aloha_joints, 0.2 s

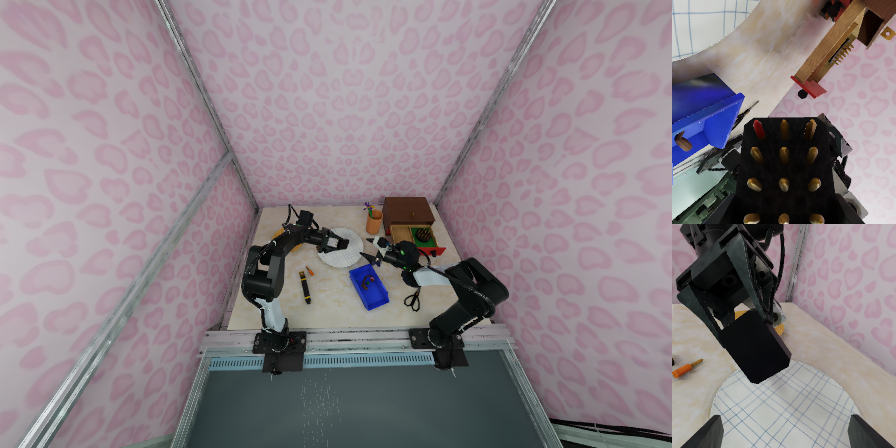R joints 25 92 28 59 -34 -15, 330 -50 173, 51 86 -8, 85 -49 19, 69. L joints -13 104 73 -31 64 -67, 350 66 172, -1 -92 -40, 60 -32 73, 48. Camera -134 87 887, 64 -1 -77, -2 -100 -1
[-0.235, 1.814, 1.268, -0.534, 1.113, -1.176, 0.51, 0.430, 1.609, 0.496, 1.028, -0.601, -0.255, 0.74]

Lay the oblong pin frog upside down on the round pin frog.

[-0.255, 1.865, 1.335, -0.668, 1.144, -1.386, 0.39, 0.392, 1.759, 0.554, 1.145, -0.832, -0.359, 0.74]
